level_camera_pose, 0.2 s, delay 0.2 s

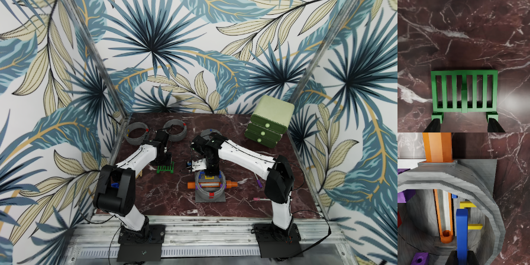R 70 767 349, 0 100 1, -3 -1 100, 7. L -176 821 424, 0 98 21, 100 0 0, 43. Camera 890, 1 79 61, 100 -2 0
R518692337500600501497499600007 L456705356500598521600500500043

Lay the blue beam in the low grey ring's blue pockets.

R518693337500600500497500600000
